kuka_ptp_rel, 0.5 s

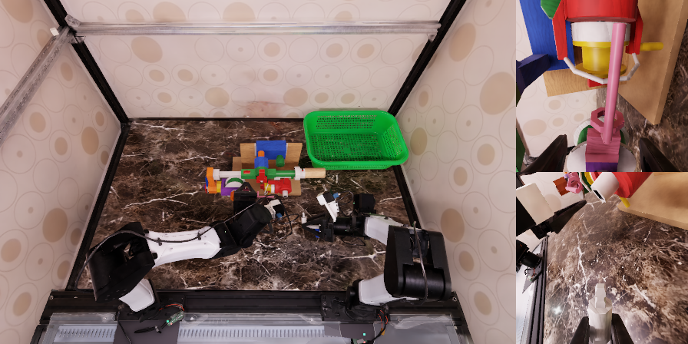R joints -1 87 29 -19 -71 -35, 235 -173 76, 19 93 -32, 68 -36 -64, 15. L joints -61 96 49 8 -53 58, 314 22 135, 93 -3 -37, -37 1 -93, 60. Camera -89 -15 912, 53 0 -85, 0 -100 0

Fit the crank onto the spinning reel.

R: GRIP(0.0)
L: PTP_REL {A1 -3.54, A2 -3.19, A3 -0.64, A4 -5.02, A5 -2.49, A6 -3.68}
L: GRIP(60.4)
